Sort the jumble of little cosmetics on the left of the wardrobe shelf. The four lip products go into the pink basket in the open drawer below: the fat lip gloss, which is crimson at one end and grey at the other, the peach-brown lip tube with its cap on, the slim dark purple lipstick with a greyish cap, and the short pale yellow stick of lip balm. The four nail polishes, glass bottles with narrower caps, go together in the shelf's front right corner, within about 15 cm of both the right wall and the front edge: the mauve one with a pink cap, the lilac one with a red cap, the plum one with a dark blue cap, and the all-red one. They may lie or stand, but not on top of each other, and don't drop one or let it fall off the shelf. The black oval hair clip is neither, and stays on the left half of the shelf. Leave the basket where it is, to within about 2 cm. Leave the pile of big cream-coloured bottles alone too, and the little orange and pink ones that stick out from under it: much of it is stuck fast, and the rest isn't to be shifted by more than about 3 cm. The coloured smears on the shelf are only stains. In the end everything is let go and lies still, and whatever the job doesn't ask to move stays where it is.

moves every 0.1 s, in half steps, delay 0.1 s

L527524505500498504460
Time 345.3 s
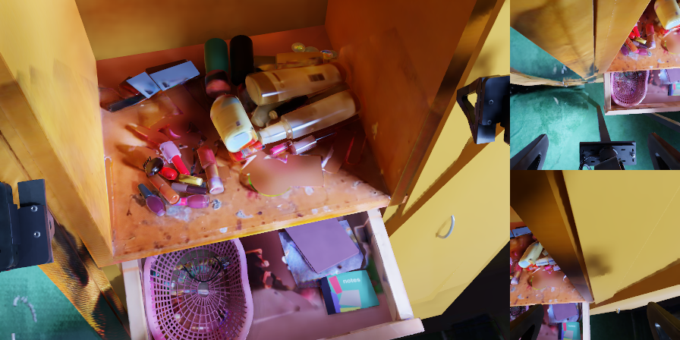C555 R568602351482555581598504519094 L438601303495588547599497516094

L554546508499496511460
L583572515501490523463
L583574519506476535483
L569574541513460543491
L554570565519448546500
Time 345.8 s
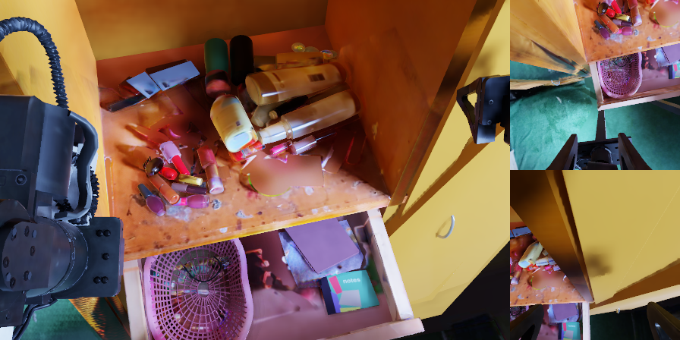C555 R568602351482555581598504519094 L458615304493591541600507502038

L541566601524444544500
L537564622526450541500
L533552642529462531500
L532542648531476523500
L535532657530486520500
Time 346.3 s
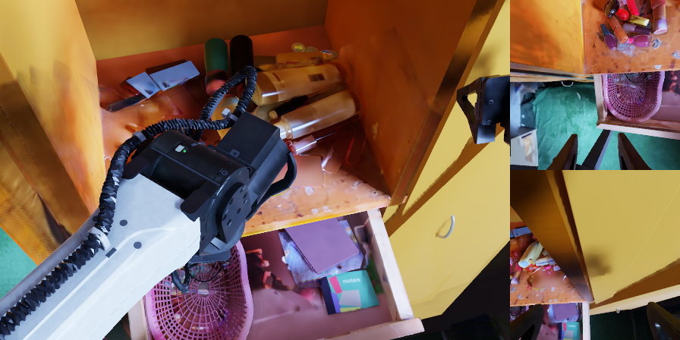C555 R568602351482555581598504519094 L472634321461585535592533520038

L541526666530494520500
L536528666527494521500
L530536661523496526500
L522544643518498521500
L518552625513500514500
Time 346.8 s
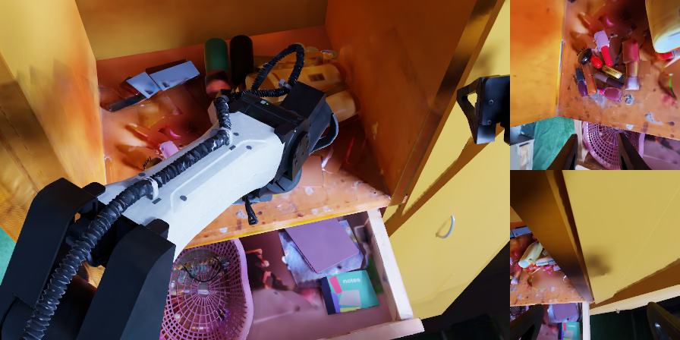C555 R568602351482555581598504519094 L483647350452578541588539527038

L505550589508500502500
L498546567503500490500
L496536546501500485500
L499534536499500484500
L503526524498502490500
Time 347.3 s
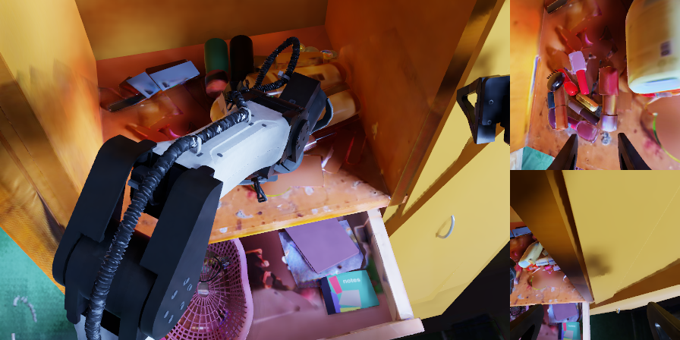C555 R568602351482555581598504519094 L484657363455579543589535530038

L501522514497504496500
L500514509
L494512506
L491512504495502504500
L489512503495500504500
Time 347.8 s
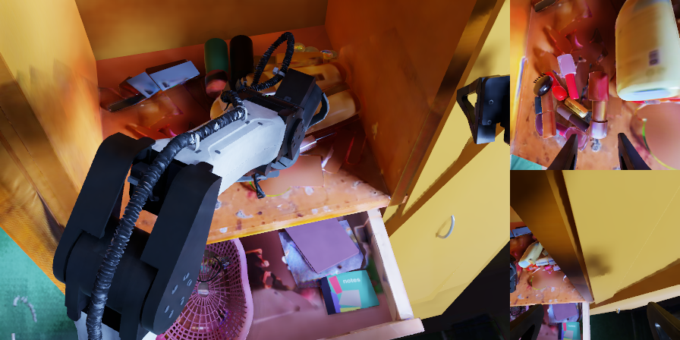C555 R568602351482555581598504519094 L486659365460580544591530529038

L490512502495500504500
L489510503495500504500
L489510503495500504500
L487510502495500504500
L487510502494500506500
L487510502494500506500
L487510502494500506500
L484522505495500504500
L478536507495500502500
L477546506494500499500
L475554500492502498500
L480554499490502497500
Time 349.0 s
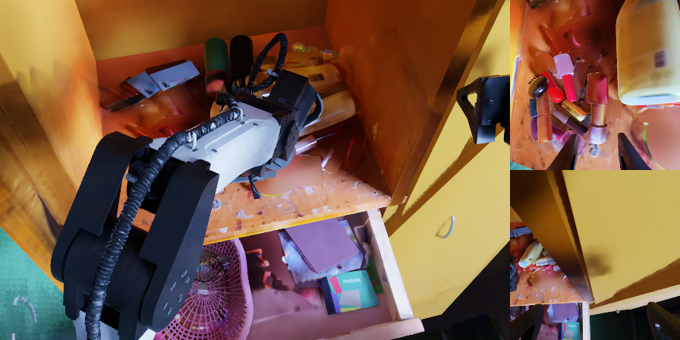C555 R568602351482555581598504519094 L485662366462581543592527529038

L485550499493502496500
L487546502494502494500
L487544500495502497500
L487542500495502497500
L485540499494502499500
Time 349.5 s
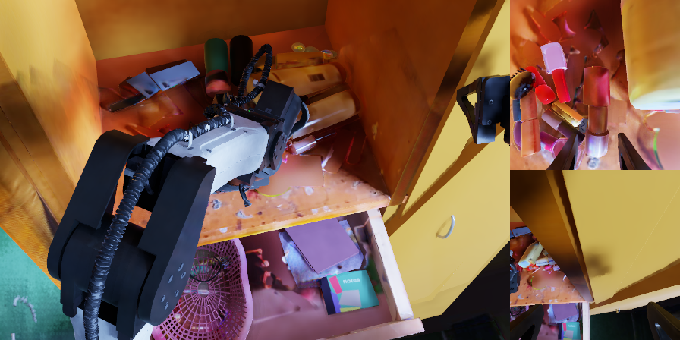C555 R568602351482555581598504519094 L483668366466584542593523529038

L485538499493502501500
L485536499495502502500
L488530498494502503500
L488524498495502504500
L488520498495502504500
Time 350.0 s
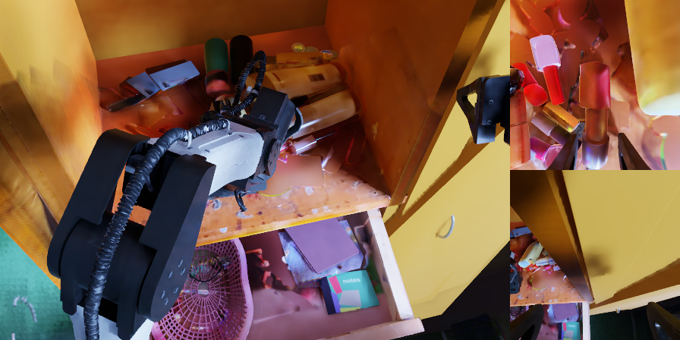C555 R568602351482555581598504519094 L483671366468585542593521529038

L488518498495502504500
L486518497495502504500
L486516497494502506500
L486516497494502506500
L486516497494502506500
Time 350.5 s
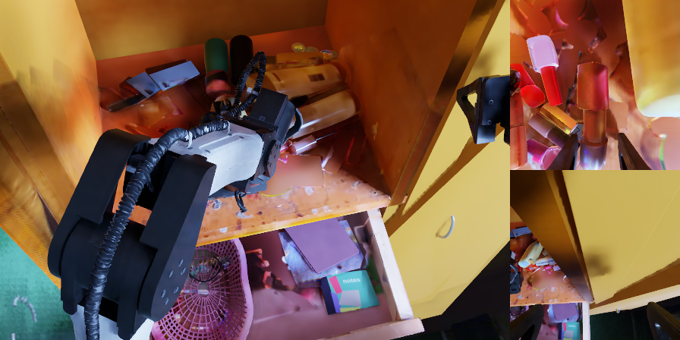C555 R568602351482555581598504519094 L483672366469585542594521528038

L486516497494500506500
L486516497494500506500
L486516497495500504500
L486516497495500504500
L486516497494500506500
L490508497496500503495
L492500498500500500495
L492500498500500500494
L492500498500500500494
L492498498499500502494
L490498497499500502494
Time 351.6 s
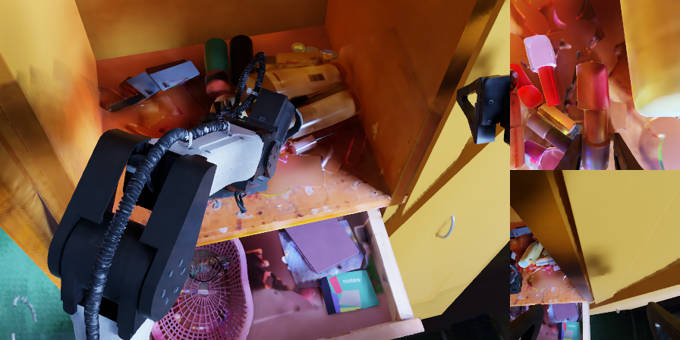C555 R568602351482555581598504519094 L483672366469585543594520528029

L490498497499500502494
L490498497499500502494
L490498497499500502494
L490498497499500502495
L490498497499500502494
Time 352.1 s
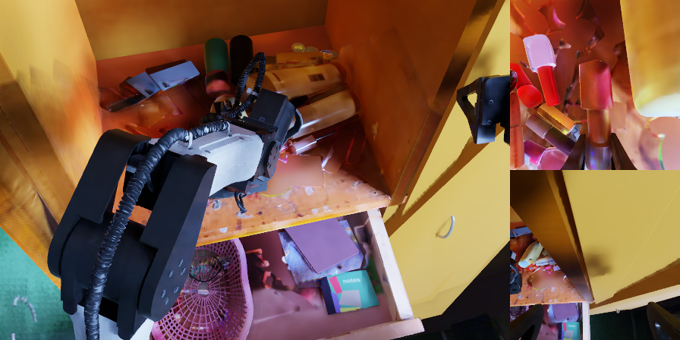C555 R568602351482555581598504519094 L483672366469585543594520528022

L490498497499500502507
L492498498
L492498498
L494498499
L495498497
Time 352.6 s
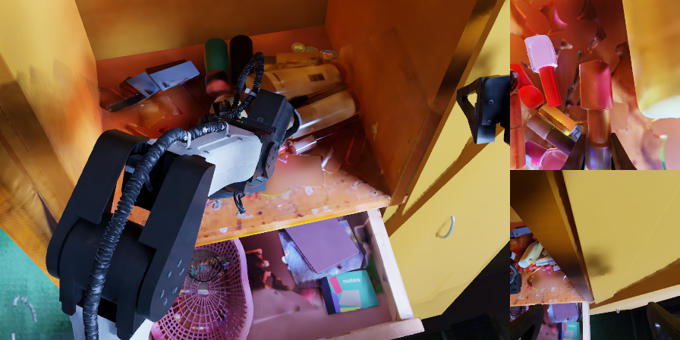C555 R568602351482555581598504519094 L483672366469585543594520528022

L495498497
L495498497
L495498497
L495498497
L495498497
L496498498
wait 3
L499462497
L499426497
L511392467501500498500
L525368441506500494500
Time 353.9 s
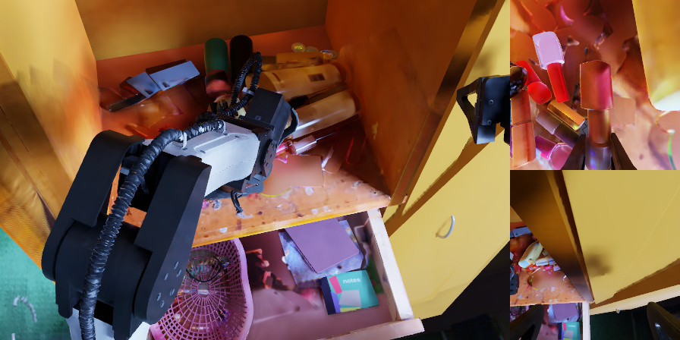C555 R568602351482555581598504519094 L481669364468586540594522527022

L543388398507502490500
L554424364504502488500
L556472335497502489500
L548492333495500488500
L524508343499498488500
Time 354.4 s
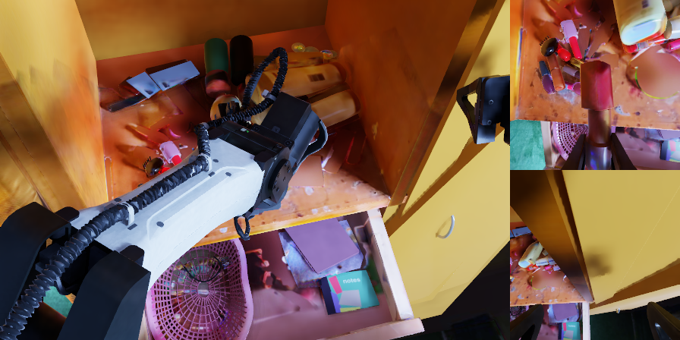C555 R568602351482555581598504519094 L489652343476586546596515523022

L508516353504498488500
L480562406507498495500
L462602457512500499500
L469634499516500504500
L493638526524502501500
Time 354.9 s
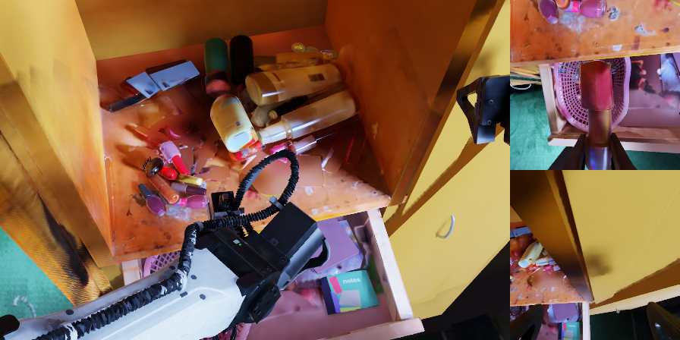C555 R568602351482555581598504519094 L484665316478588543597515519022

L520624544525506495500
L530614550524506488500
L536584551522504475500
L537566549516502465500
L538546543513500464500
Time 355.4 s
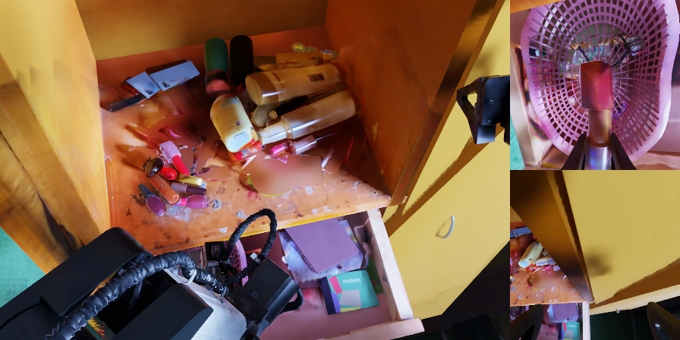C555 R568602351482555581598504519094 L480692315478587544597516518022

L539540534506502467500
L536524526506504476500
L529514518504506484500
L522506514506504489516
L518506509504504493516
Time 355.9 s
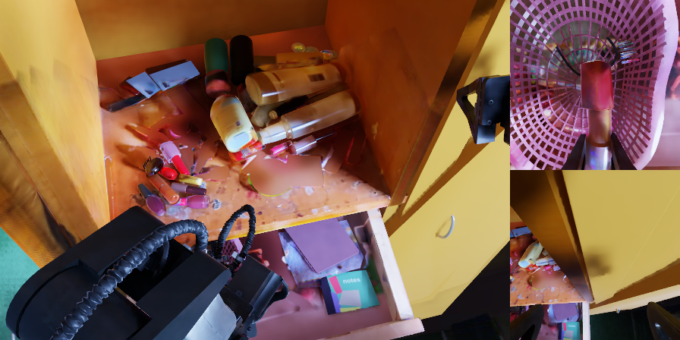C555 R568602351482555581598504519094 L483697319490588547598502519025

L512506507502502496510
L511508506
L509508505
L511508506
L511508506
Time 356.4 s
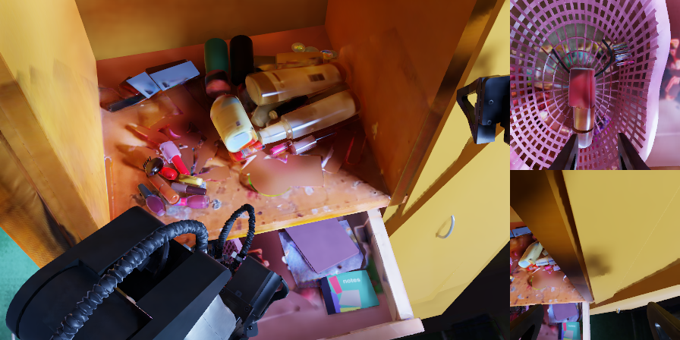C555 R568602351482555581598504519094 L484697319491588547598500518037

L509508505
L509508505
L509508505
L509508505
L509508505
L509506505
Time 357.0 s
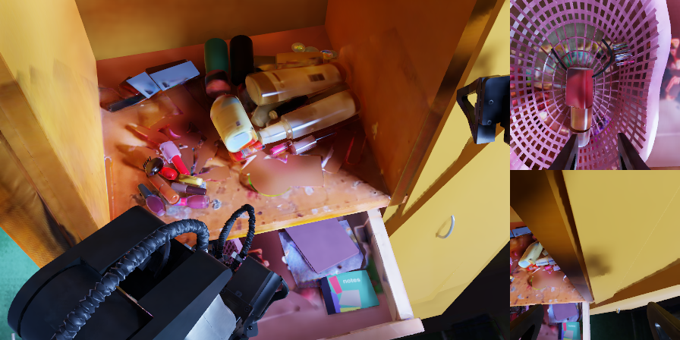C555 R568602351482555581598504519094 L484697319491588547598500518037

L511502506
L510498507
L508498506
L508498506
L508498506
L508498506
L508498506
L508498506
L506498506
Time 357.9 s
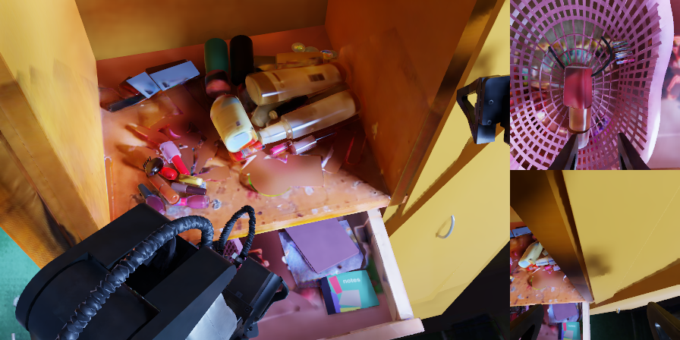C555 R568602351482555581598504519094 L484698320491588547598500518037

L505498503
hold
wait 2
L502462501
L502424501
L502372501497496501500
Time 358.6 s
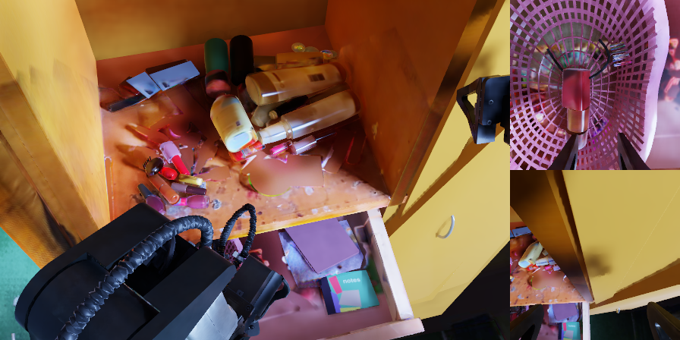C555 R568602351482555581598504519094 L485696320492588548598499518037

L497342496494490503500
L482340483482480509500
L461354468469470515500
L434376479462462525489
L415388498461458531489
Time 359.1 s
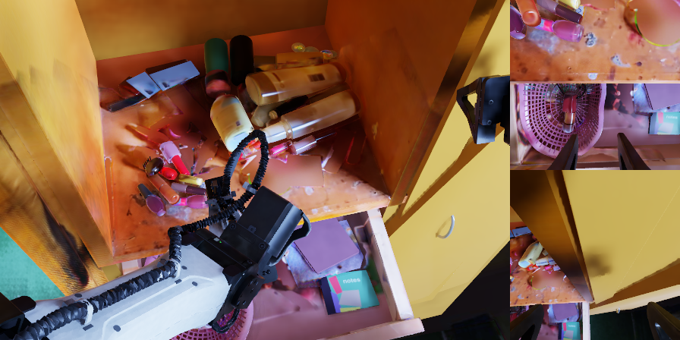C555 R568602351482555581598504519094 L491663328494586551597493524035

L388418531466452539494
L375450552467452546500
L371480568469456549500
L375486578475460548500
L389500581481468540500
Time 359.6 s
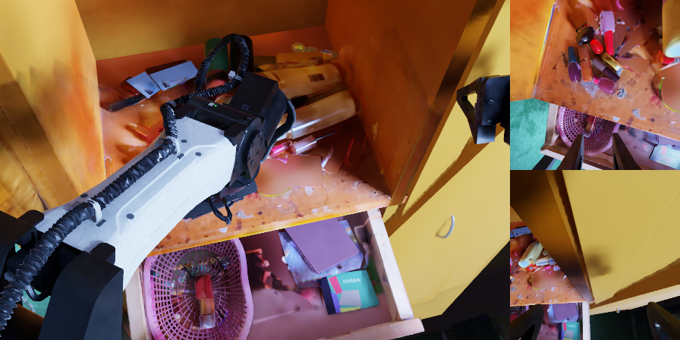C555 R568602351482555581598504519094 L477648346470589534587511549027

L402514577486474531500
L430534547486484513500
L456548524488492498500
L474544507490498490500
L491542509492500485500
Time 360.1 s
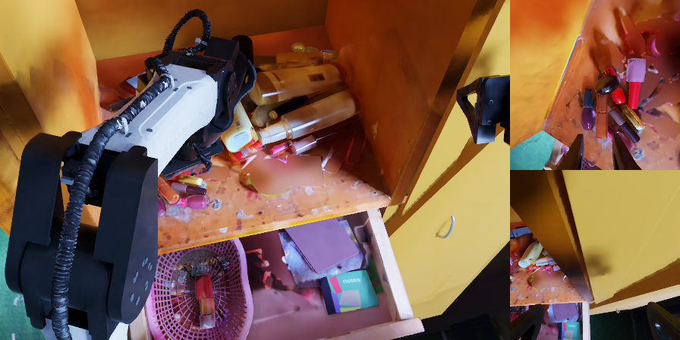C555 R568602351482555581598504519094 L464653361458588523577521560027

L496534503495500488500
L498528495494500494500
L497520489492500498500
L493516487493500501500
L492516485493500501500
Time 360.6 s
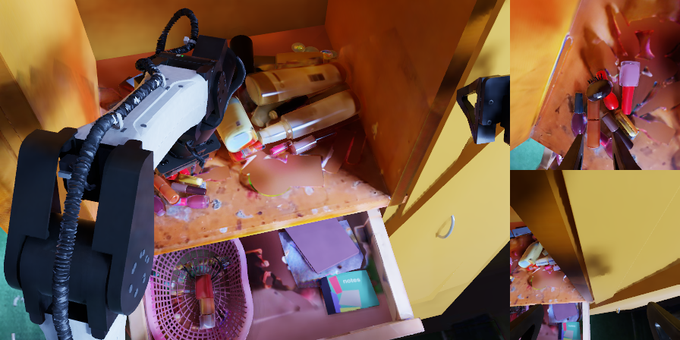C555 R568602351482555581598504519094 L465656363464590524579515559027

L490516485493498501500
L491516484492498502500
L489514483492498502500
L489514483492498502500
L488514484492498502500
L488514484492498502500
L489514483492498502500
L489514483492498502500
L484524478491498500500
L478536473492498498500
L479544471491498495500
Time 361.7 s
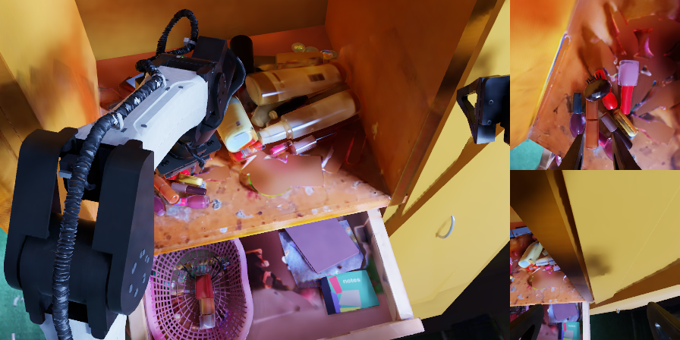C555 R568602351482555581598504519094 L465658363465591524579515559027

L481542476495496493500
L488530489498496490500
L490528493500498491500
L491526491500498491500
L492528489498498492500
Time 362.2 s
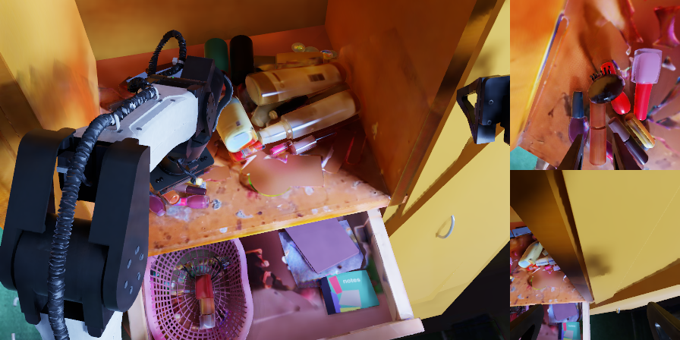C555 R568602351482555581598504519094 L463665361469593521579513560027

L493526487497498494500
L492524489498498495500
L491526486496498495500
L490528485495498497500
L489520487
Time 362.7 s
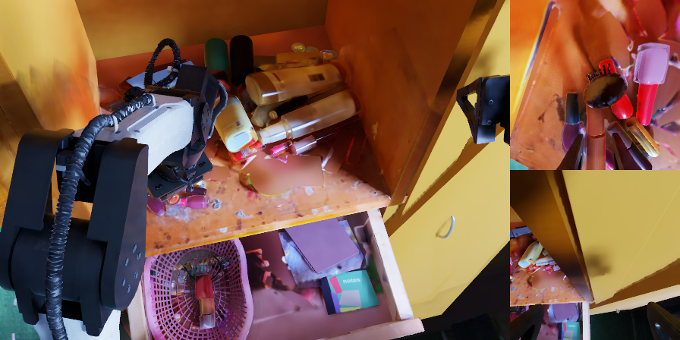C555 R568602351482555581598504519094 L463669361473594522579509560027

L490518485494498499500
L491516484493498501500
L490516481493498501500
L489516483493498501500
L490516481493498501500
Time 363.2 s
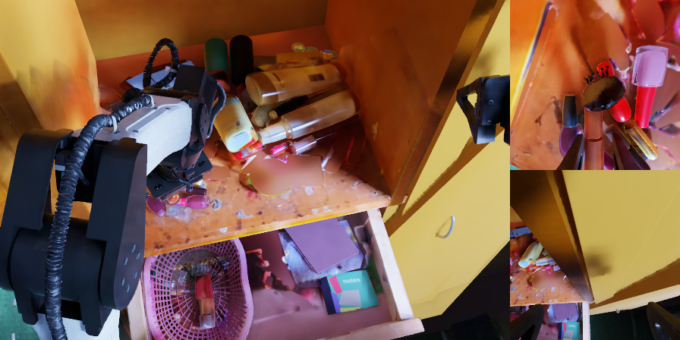C555 R568602351482555581598504519094 L463669361474594523579507560027

L490516481493498501500
L490516481492498502500
L490514481492498502500
L489514483492498502500
L489514483493498501500
L489514483492498502500
L489514483492498502500
L491508486496498500495
L496500491500500500495
L494500490500500500494
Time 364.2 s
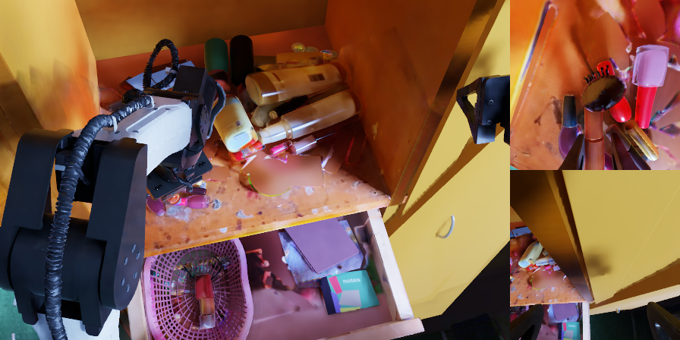C555 R568602351482555581598504519094 L463669361474594523580507560024

L494502490498500499494
L495500488498500499494
L493500487498500499494
L493500487497500501495
L493500487497500501495
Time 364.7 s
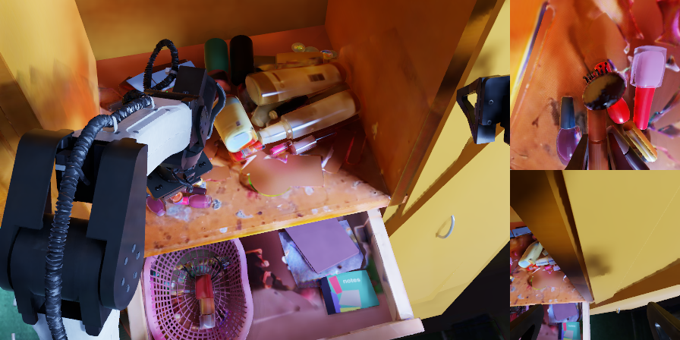C555 R568602351482555581598504519094 L463670362474594524580507560018

L493500487497498501507
L493500487
L493500487
L493500487
L493500487
L493500487
L493500487
L493500487
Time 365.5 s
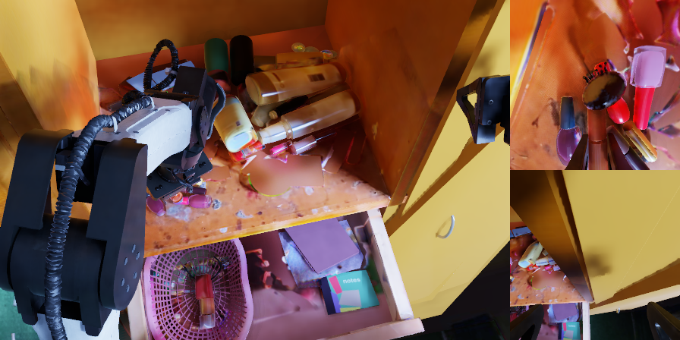C555 R568602351482555581598504519094 L463670362474594524580506560018

L495500488
L494498490
L495500493
L495498493
L495498493
L495498493
L495498493
L497498494
L497498494
L496498495
L496498495
L496498495
L496498495
L504492484
L514484473
L513448475
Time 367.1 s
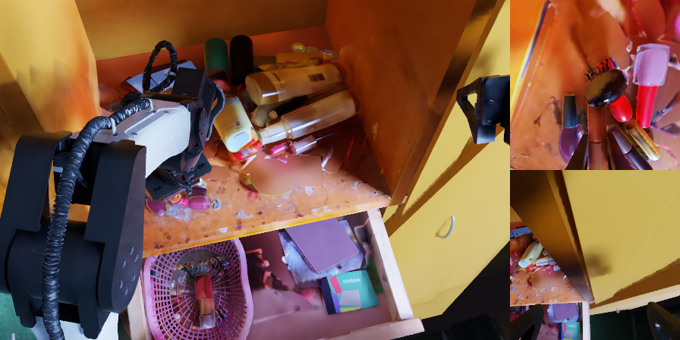C555 R568602351482555581598504519094 L462670361474594524580507560018

L513412484
L520388463506500501500
L530374439515498501500
L540408390520496504500
L540454356523494508500
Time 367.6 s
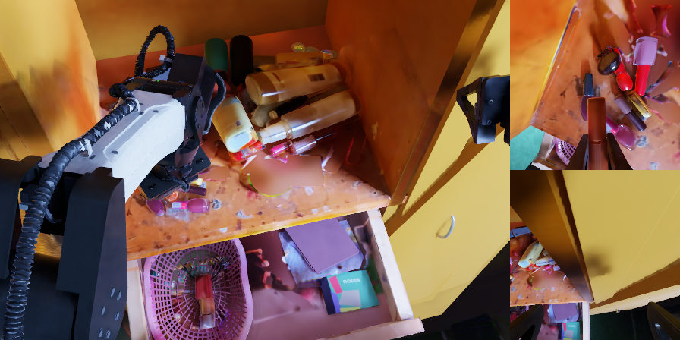C555 R568602351482555581598504519094 L465655352475593527579504561018

L535508344520490513500
L533530361526488516500
L524562399528488519500
L520586432530488520500
L513612475530486520500
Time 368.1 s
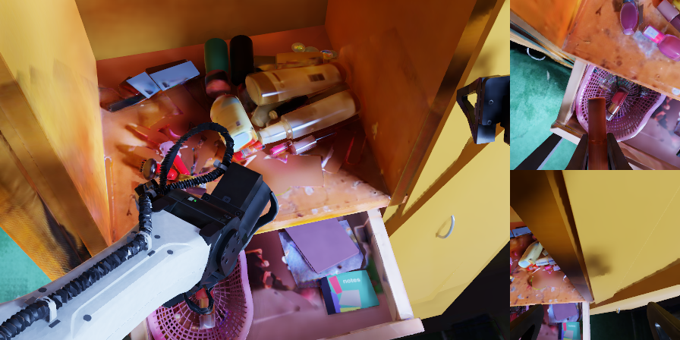C555 R568602351482555581598504519094 L472662318467589531580509559018

L511626508531488519500
L512626529528490508500
L518616539528492499500
L526588545525496482500
L528572546521498473500
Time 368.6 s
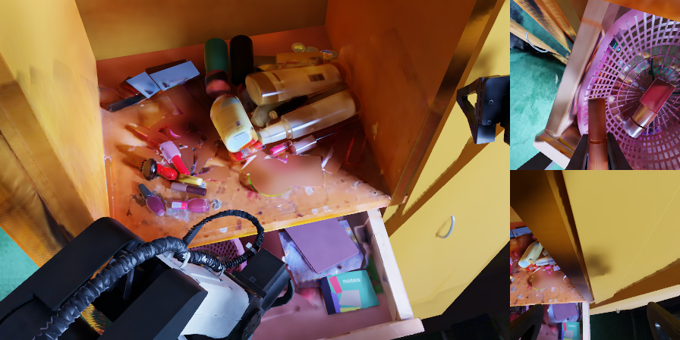C555 R568602351482555581598504519094 L470689311456584532576516563018

L527552539516500470500
L525546534510500473500
L525532525506504480500
L522520518504506488500
L518510514503506495516
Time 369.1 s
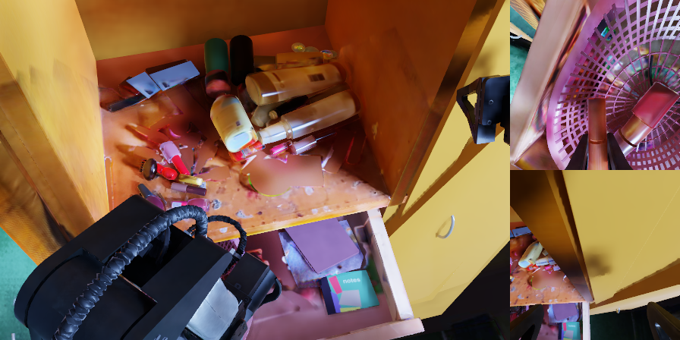C555 R568602351482555581598504519094 L472698315467587536575501566018

L512508511501506498516
L510508507500504500510
L508508506
L508508506
L508508506
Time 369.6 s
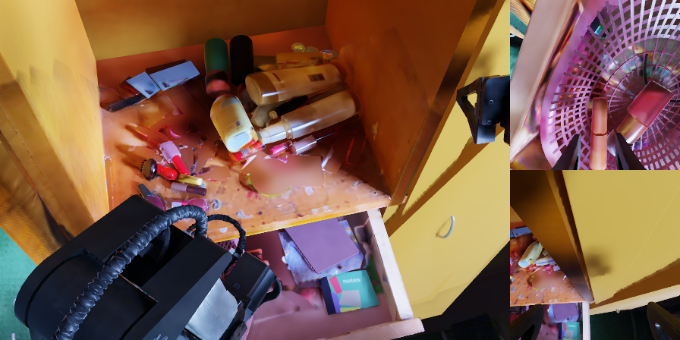C555 R568602351482555581598504519094 L472698315468587537575500566033

L508508506
L508508506
L508508506
L508506506
L510500510
L510498510
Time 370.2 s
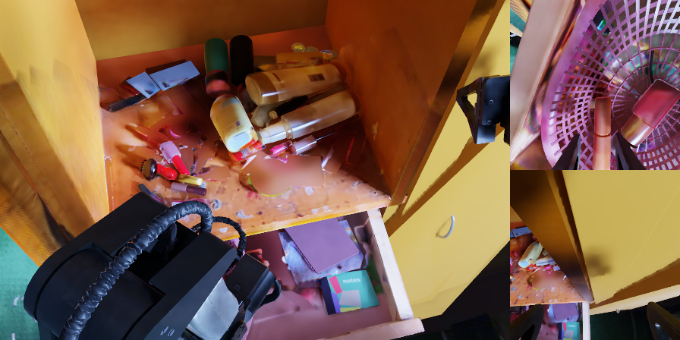C555 R568602351482555581598504519094 L472699315468588536576501565033

L509498509
L510498507
L508498506
L508498506
L508498506
L508498506
L508498506
L506498506
L504500505
hold
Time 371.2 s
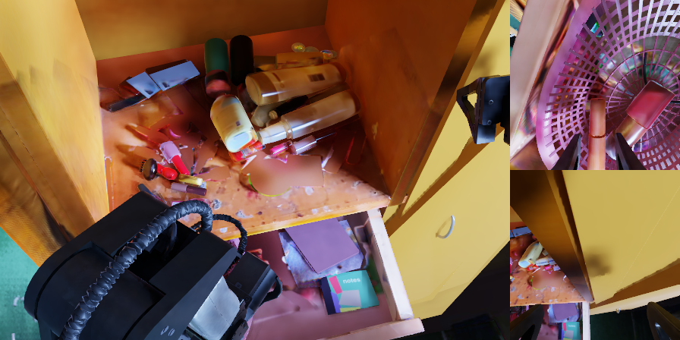C555 R568602351482555581598504519094 L473699316468588537576500565033

hold
L502466501
L502432501
L502384501500502500500
L497352496496504503500
L487344486484506509500
L474348473474510515500
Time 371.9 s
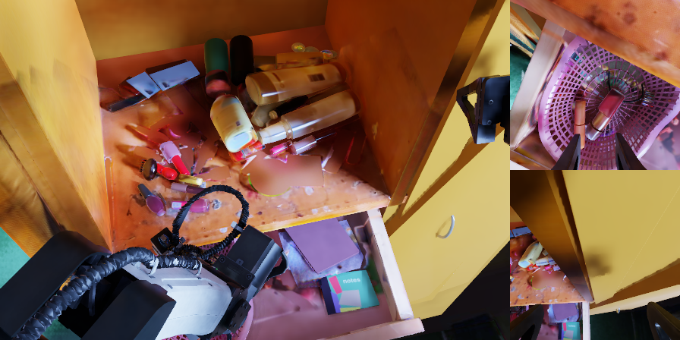C555 R568602351482555581598504519094 L477681321473586544576491564033

L457364484465510524511
L439374499461508531511
L424402537463504535506
L418428561463502535500
L411466578465502536500
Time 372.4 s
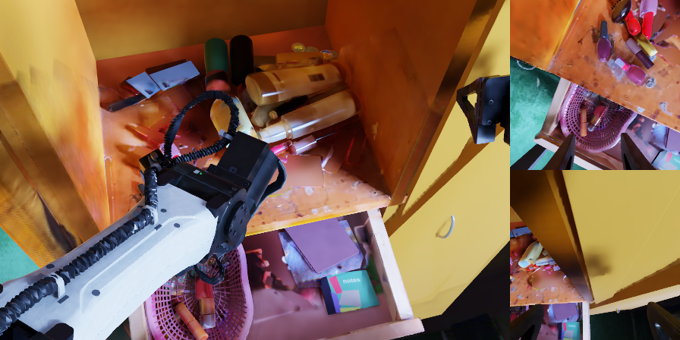C555 R568602351482555581598504519094 L473653332468587537578502562043

L413482592470502536500
L426504588477504526500
L439522581483504516500
L458538550488504501500
L475544534495504488500
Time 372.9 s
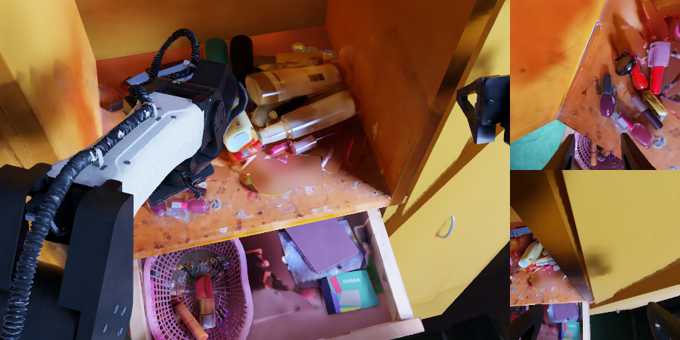C555 R568602351482555581598504519094 L461654351457587523576521561043

L491540525499504481500
L501538523501502480500
L503532511499502486500
L503524504498502490500
L499516497
